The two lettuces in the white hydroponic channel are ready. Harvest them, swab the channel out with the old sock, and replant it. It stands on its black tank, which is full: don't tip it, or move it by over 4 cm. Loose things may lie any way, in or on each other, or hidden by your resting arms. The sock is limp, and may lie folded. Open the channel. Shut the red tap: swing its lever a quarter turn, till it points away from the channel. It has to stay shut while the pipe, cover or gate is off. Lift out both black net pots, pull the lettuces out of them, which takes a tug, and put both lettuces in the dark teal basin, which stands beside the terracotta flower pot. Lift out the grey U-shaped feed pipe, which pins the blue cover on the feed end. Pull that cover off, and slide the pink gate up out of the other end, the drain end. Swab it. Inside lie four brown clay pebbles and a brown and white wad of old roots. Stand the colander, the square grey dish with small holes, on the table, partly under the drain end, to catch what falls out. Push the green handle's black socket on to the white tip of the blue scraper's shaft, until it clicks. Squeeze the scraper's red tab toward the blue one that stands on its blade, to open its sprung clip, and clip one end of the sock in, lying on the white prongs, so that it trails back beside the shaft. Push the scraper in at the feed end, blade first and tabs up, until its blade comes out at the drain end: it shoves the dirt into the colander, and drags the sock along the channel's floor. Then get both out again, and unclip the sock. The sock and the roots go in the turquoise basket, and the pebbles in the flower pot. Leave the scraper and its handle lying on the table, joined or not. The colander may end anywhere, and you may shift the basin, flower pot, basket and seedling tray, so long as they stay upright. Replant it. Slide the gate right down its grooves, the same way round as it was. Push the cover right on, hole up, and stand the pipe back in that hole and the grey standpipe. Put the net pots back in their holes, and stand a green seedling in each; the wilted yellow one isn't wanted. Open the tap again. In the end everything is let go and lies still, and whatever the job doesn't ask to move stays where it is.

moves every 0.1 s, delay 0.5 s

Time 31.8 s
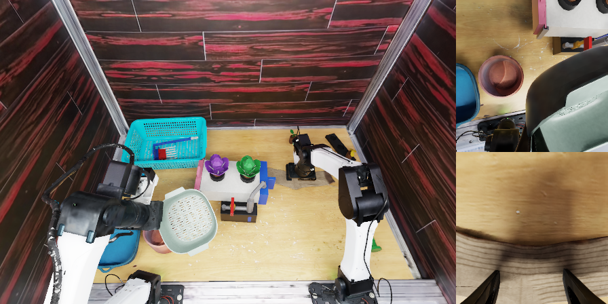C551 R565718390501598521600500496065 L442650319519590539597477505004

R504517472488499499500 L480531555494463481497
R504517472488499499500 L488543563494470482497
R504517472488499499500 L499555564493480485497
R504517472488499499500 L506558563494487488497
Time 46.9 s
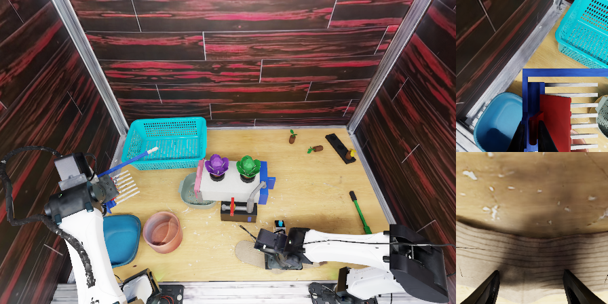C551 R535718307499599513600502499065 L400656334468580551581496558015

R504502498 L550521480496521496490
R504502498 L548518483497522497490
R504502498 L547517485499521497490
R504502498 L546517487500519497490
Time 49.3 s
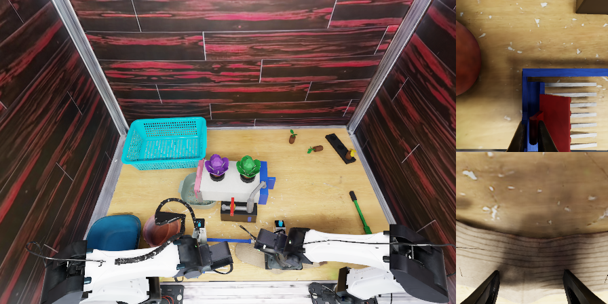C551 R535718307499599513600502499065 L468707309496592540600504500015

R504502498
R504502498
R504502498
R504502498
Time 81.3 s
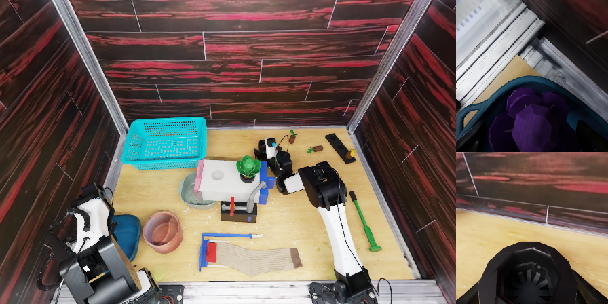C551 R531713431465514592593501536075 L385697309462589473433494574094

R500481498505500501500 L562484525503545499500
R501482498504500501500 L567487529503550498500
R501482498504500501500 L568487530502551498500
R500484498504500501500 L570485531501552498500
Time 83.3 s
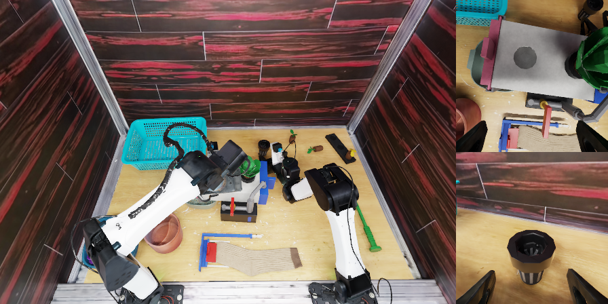C551 R535707420465514592593501536075 L487661353506587548600492502094

L512487509506505496500
L512488509505503495500
L512488509505502495500
L510490508505501495500
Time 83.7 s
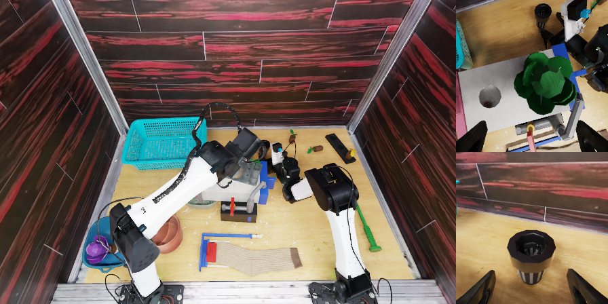C551 R535707420465514592593501536075 L501660362517584552595501468094

L507494506503501497500
L504499503
L501501501
hold
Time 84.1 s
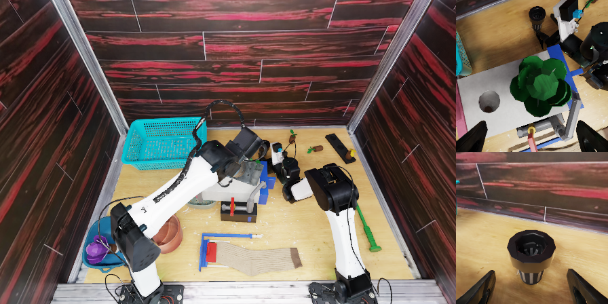C551 R535707420465514592593501536075 L502658363519583553593502463094

hold
hold
L505507506500500499500
L509514513501501498500
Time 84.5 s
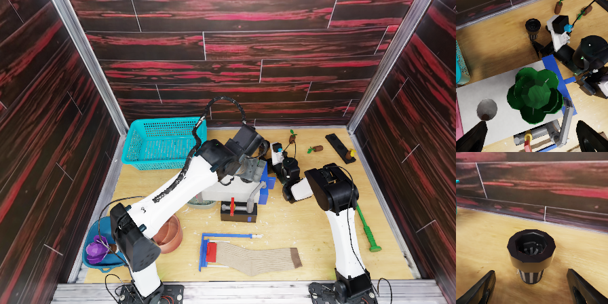C551 R535707420465515592593501536075 L504656365523580555592500462094

L512524518
L511533520
L506536519
L504533517499500501500
L501524512499500501500
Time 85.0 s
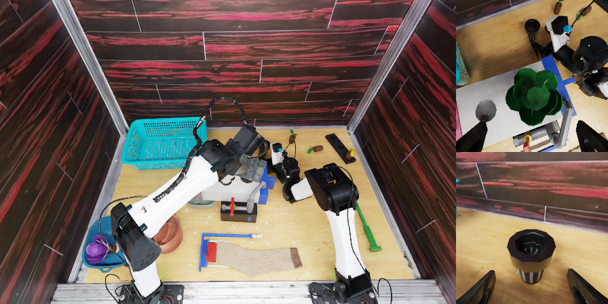C551 R535707420465515592593501536075 L506657366524580556592499461094

L499519509499499501500
L497514504
L496512502
L495507500
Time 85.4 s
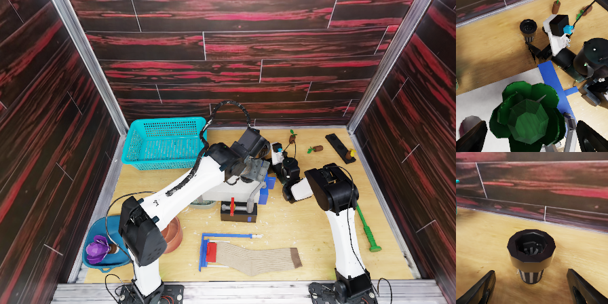C551 R535707420465515592593501536075 L509665371525580555592499460094

L494505499
L494505498498499502460
L493505498498499502460
L494505498498499502460
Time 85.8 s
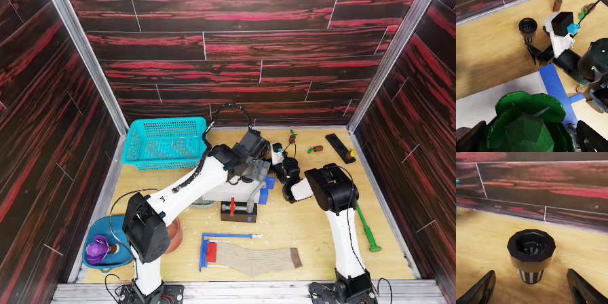C551 R535707420465515592593501536075 L510669373525579555592499460094

L494505498498499502460
L494505498498499502460
R511489491 L494505498498499502490
R522479482 L494505498498499502490
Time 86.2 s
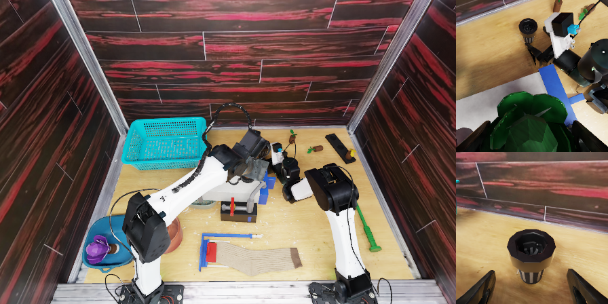C551 R535707420465515592593501536075 L510669373525579556592499460085

R534462467500501502500 L494505498
R540445461502500503500 L494505498
R532438450503497505500 L491498495496500504490
R522441443503493505500 L488491492494499506490
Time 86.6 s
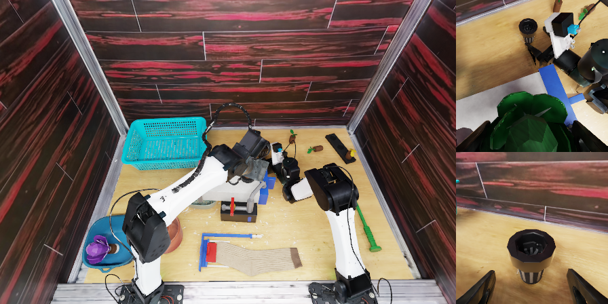C551 R535707420465515592593501536075 L510669373525579556592499460085

R504451434502486506500 L488477491494500506490
R491459430501482506500 L488464491496500506490
R476466428501476507500 L487452486498501504490
R466469427502473506500 L486446482499502503490
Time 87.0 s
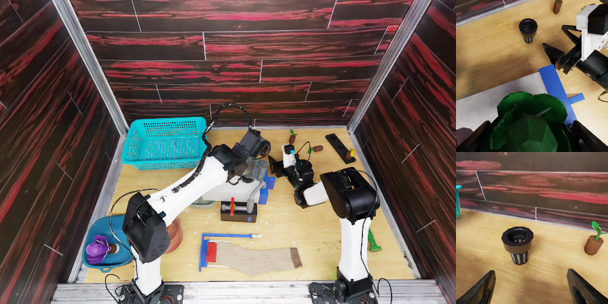C551 R548694407466515593594502534075 L510669373525580555592499460085

R456474427502469506500 L484450470500506502490
R449478426502466505500 L483455459501511502490
R444483424502463505500 L482465442502517501490
R445486423502462504500 L481462429504522498490
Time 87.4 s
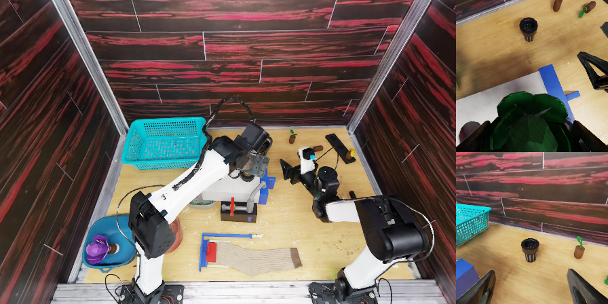C551 R549677389456508589590504544075 L510662373523582552592499460085

R447488421502460503500 L482465417505528496490
R450488420503459503500 L485469416505532495490
R454490419504457502500 L491479420505537495490
R458492418505457502500 L496487422504540496490
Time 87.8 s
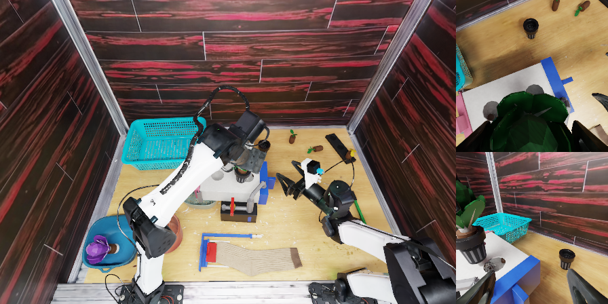C551 R536663363428496570569505572075 L503650364522585548589502455085

R466494429504462502500 L501489435505537496490
R472496439503468501500 L504488446505533494490
R484500464501480500500 L506487469505522494490
R491502482500490499500 L507488484504513494490
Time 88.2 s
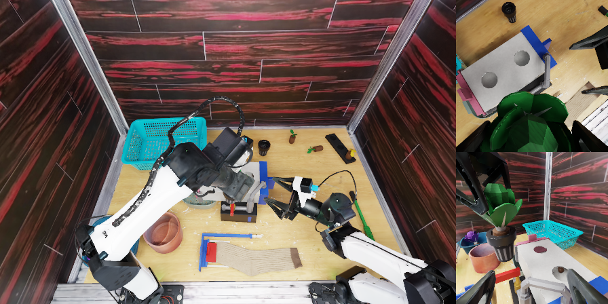C551 R519658338406490533533502594075 L495643337535585540573502432085

R497501495499496500500 L508489494504507494490
R498501498 L509489496503505494490
R498501499 L509489496503504494490
R497502500 L509488497503504494490
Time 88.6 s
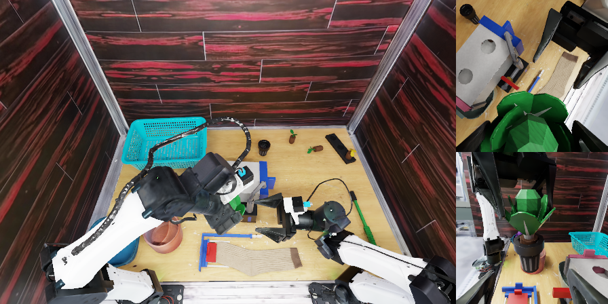C551 R509656318401487498498497600075 L493643319546584528548503413085

R498502500 L508488498503503494490
L506489500503502494490
L504490501503501495490
L503493501502500496490
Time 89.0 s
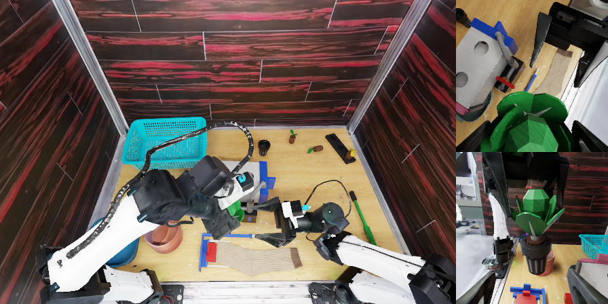C551 R509655317401487495496497600075 L493643318546585527545504411085

L502497501
hold
hold
hold
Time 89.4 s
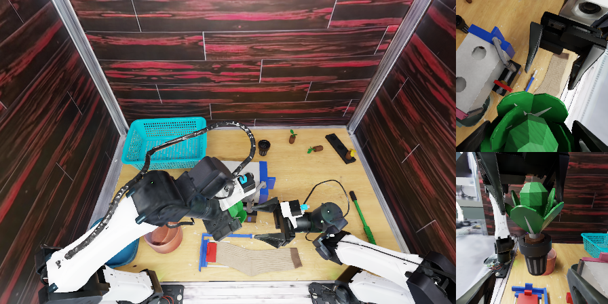C551 R509656317401487495495498600075 L494641318550583527543504410085

hold
hold
R493500504503502499500
R487501507506504497500
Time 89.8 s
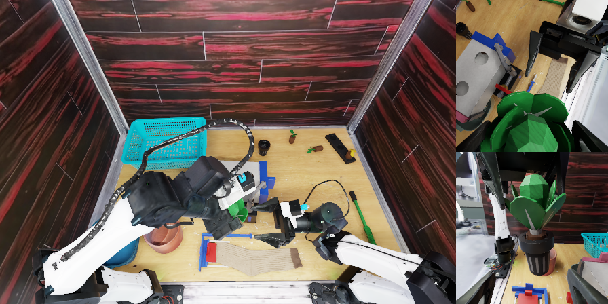C551 R509656317401487495495498600075 L495640318552581528543504410085

R478499509508505496500
R474499513508507496500
R470500512506506497500
R469501512504506497500
R472502509502505498500
R476500507502505499500
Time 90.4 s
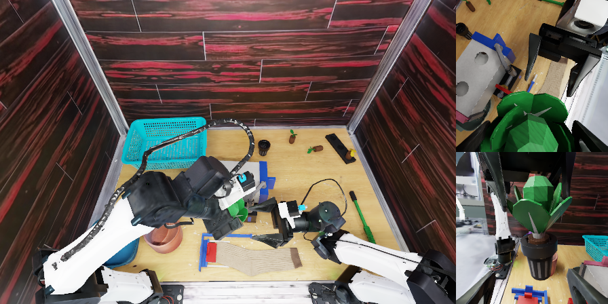C551 R506655316401488493493495600075 L495640318552581528543504410085

R482502506501504499500
R487503505501504499500
R493503506501504499500
R496502506501504499500
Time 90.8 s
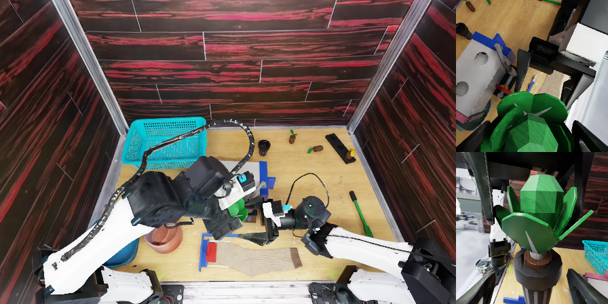C551 R495653317401490492493489599075 L495640318552581528543504410085

R500500507501503499500
R503500506501503499500
R503500506
R503501505
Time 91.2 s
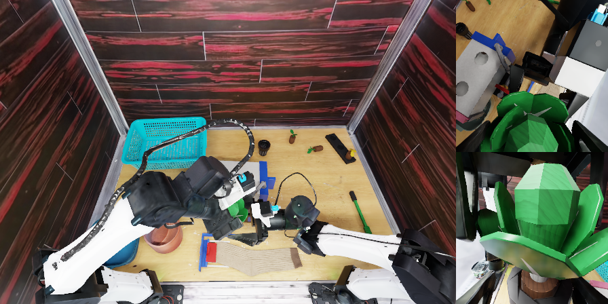C551 R490654316401491492493489599075 L495640318552581528543504410085

R502500503501502500460
R502499503501502500460
R502499502501501500460
R503499502502501500460
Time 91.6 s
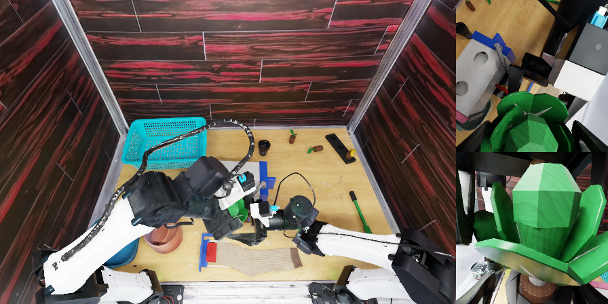C551 R490654316401491493494490599075 L495640318552581528543504410085

R502499501502501500460
R502499501501501500460
R502499501
hold
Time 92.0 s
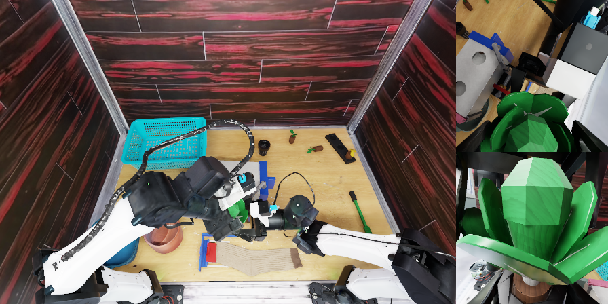C551 R490654317401491494495490599057 L495640317553581527542502409085

hold
hold
hold
hold
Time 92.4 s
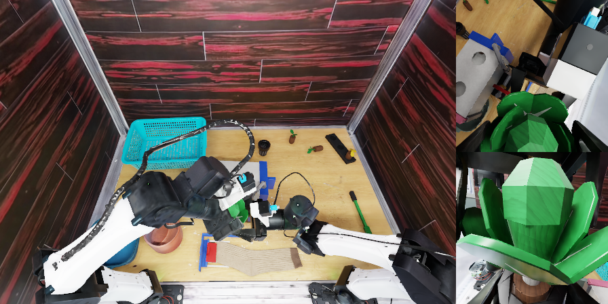C551 R490654317401492494495489599057 L495640317553581527542502409085

R500518501495500494490 L504490502503501496490
R499537502490501488490 L510479504505501491490
R500552502485501483490 L512470505507501487490
R501566501481501478490 L515461505509502483490
R503575500479501475490 L516453505510502480490
R505586499476501472490 L518446505512502477490
R506586497476501472490 L518441505513502475490
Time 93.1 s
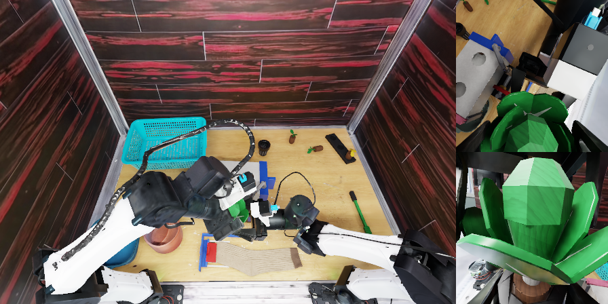C551 R491654317400492495496489599057 L496640317553580527542502409085

R505577494478500476490 L519437503513503473490
R504549495486500484490 L512452499508503480490
R502527497491500491490 L509468497505504486490
R501520498494500494490 L509474496503504489490
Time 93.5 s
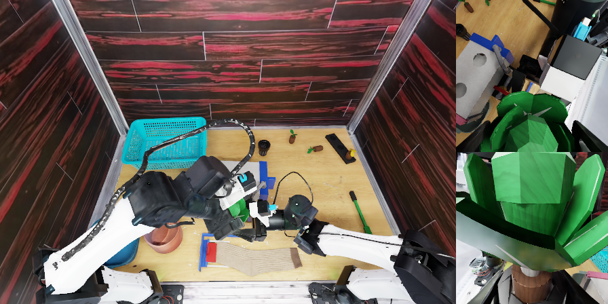C551 R492661319400500497497496600057 L496639318553580529543504410085

R500515498496500496490 L506480495502504492490
R499513498496500497490 L504482494501504493490
R499513498496500497490 L504483494501503493490
R500511499497500497490 L504485495501503494490
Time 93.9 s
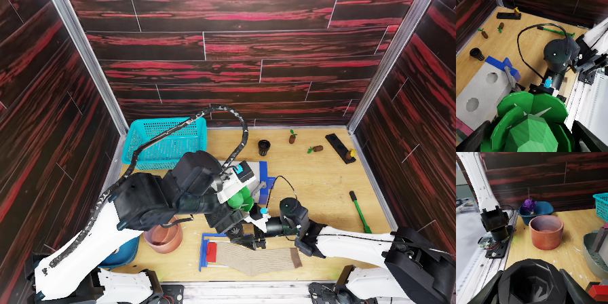C551 R493676318402517496498511599057 L499629320564568536544506410085

R500505499 L502490496501502496490
L501494497500501497490
L500498498
hold
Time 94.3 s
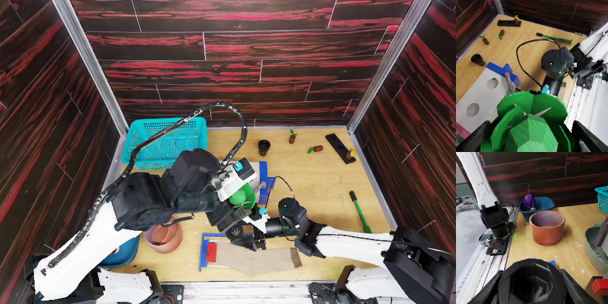C551 R493679317402520496498514599057 L500626320568564536543506410085

hold
L501503500
L500503501
L500503501
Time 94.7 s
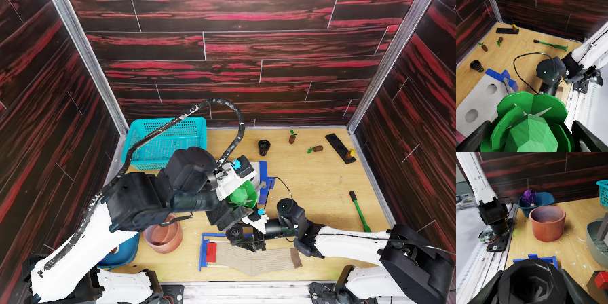C551 R493681317402522496499515599057 L500623319571561536542505409085

L500503501
L500503501
L500503501
L500503501
L500503501
L500503501
L500503501
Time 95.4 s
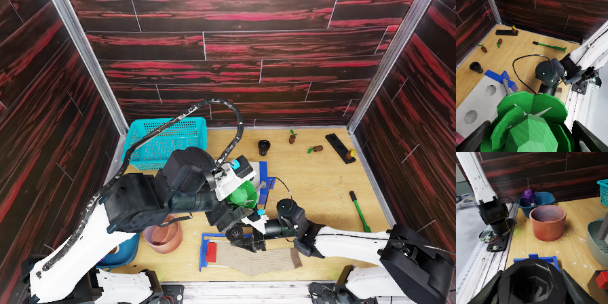C551 R493681317403522495499515599057 L500622319571561535541504409085

L500502501
hold
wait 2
R512493508498505498490 L484511504502501507490
R524488516496509496490 L468522507504501514490
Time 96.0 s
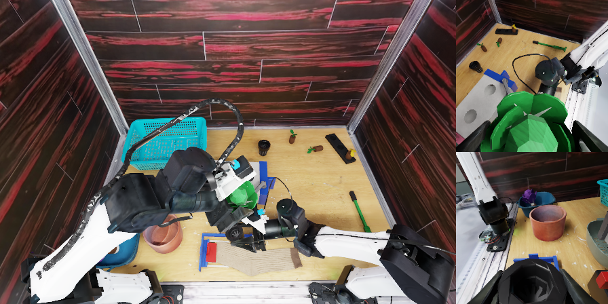C551 R493681317403522495499516599057 L501623319571561535542504409085

R539472530497516498490 L447534511504500520490
R548461542499521500490 L432539511503499523490
R552459552502525501490 L424541510501496524490
R554460556504526502490 L424541507499496524490
R556471560505527502490 L425541504495494523490
R557478562507527502490 L425541502492493522490
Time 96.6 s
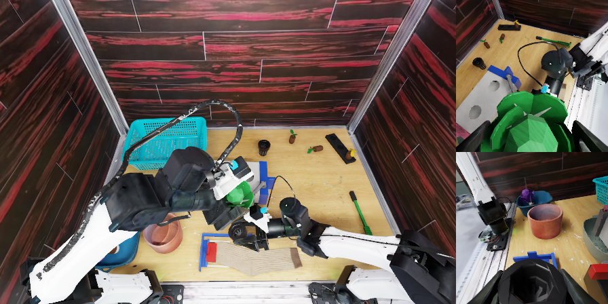C551 R499677321403523502506517598057 L494628322565566538543510410085

R556489564509526502490 L426540498489492519490
R555494565511524503490 L427540494487492517490
R550507566512521502490 L429539489484492514490
R547518565512518501490 L432539486483493511490
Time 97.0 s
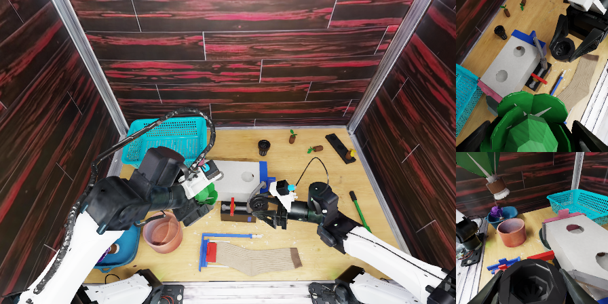C551 R517663340407518532535512593057 L470639329543577547552521417085

R539529562513514501490 L435541483480496506490
R534535561513512500490 L438543483478499502490
R527537561514509500490 L442545482477505496490
R524533564515508499490 L447544483478511491490
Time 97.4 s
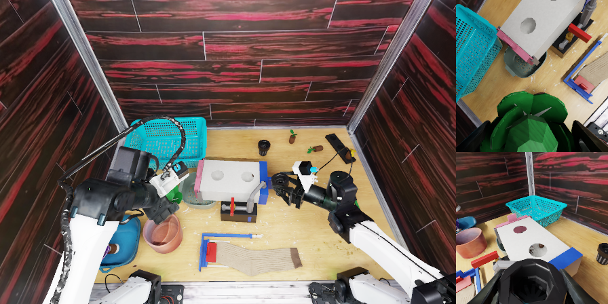C551 R533663358418516556557510581057 L446649333521586546563524426085

R520524572516506499490 L456541485480513486490
R518519576515505499490 L465534487484513483490
R515511570514504499490 L486518490491511486490
R513508561511503499490 L502503492496509489490
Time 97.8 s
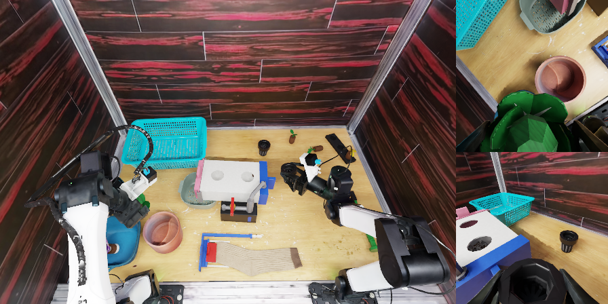C551 R546683380429517569570511570057 L417663331505595531575517436085

R510502537508503499490 L513492494500507493490
R508500518505502499490 L514490494500505493490
R507501505503502499490 L515491493499504493490
R507502503502502499490 L515491493498503493490
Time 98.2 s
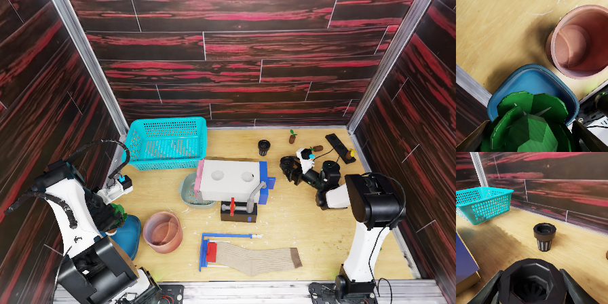C551 R549695400432513572573507568057 L400676329515598512573497432085

R507502503 L514493492498502493490
R507502503 L512496491497501494490
R506502503 L510498492497500495490
R505503502 L506499494497500497490
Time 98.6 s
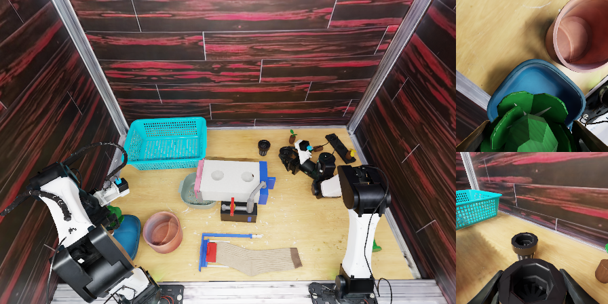C551 R550696412433508574574503567057 L398678329518598511569496428085

R502502501 L503499497
hold
hold
hold
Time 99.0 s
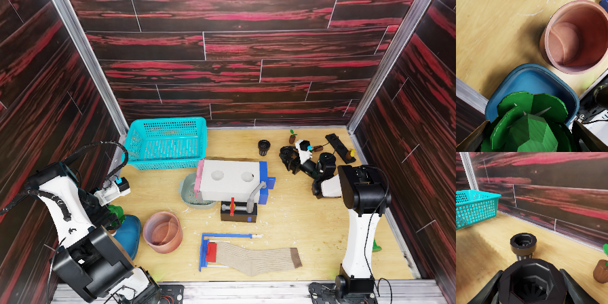C551 R551696412434507574575502566057 L401676328522597511568493427085

hold
hold
L498501501
hold
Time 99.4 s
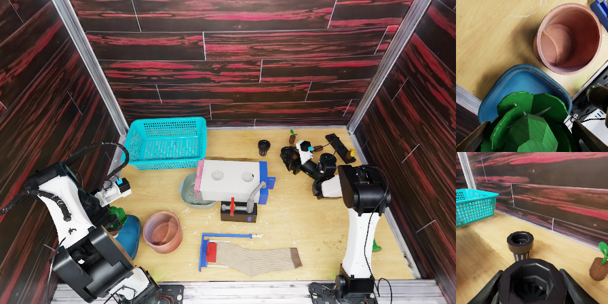C551 R552696412435507575575501566057 L402675327524597509567490427085

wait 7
R500508500501499500490 L496512504502499503490
R500517501502499500490 L493524508504499504490
R500522500 L494540507504499504490
R500522499 L497548505503500503490
R500515498501499500490 L499546503503500503490
R499509499 L500542502503500503490
R499506499 L501533500502500502490
R499506498 L504526497500500501490
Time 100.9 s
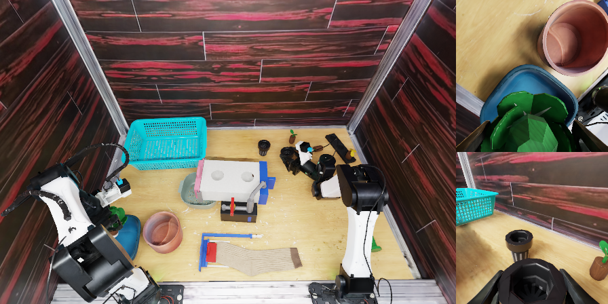C551 R552701413435507575575501566057 L401682328523597510568491427085

R499506498498499500520 L503515498
R500506498497500500520 L503509497
R500506498497500500518 L502505497
R500506498 L503504496
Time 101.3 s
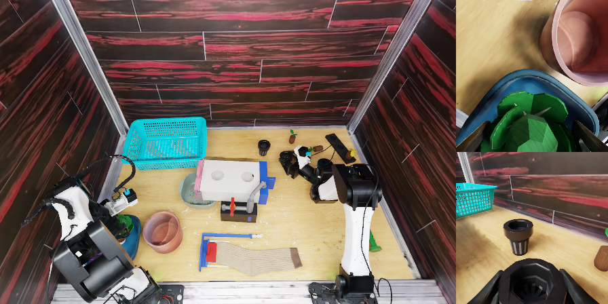C551 R552705413434506575575499566057 L402696327524597510568490427085

R500506498 L503504495
R500506498 L504504495
R500505498 L503503496499500500514
R500504498 L502501498500500500511
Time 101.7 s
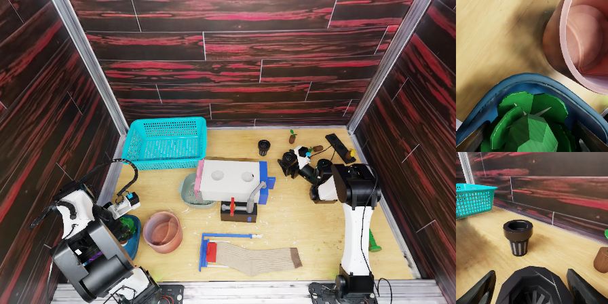C551 R552705413434505575575499566075 L402698328523597511568492427085

R499503498 L501500499500500500510
R500502498
R500501498
hold
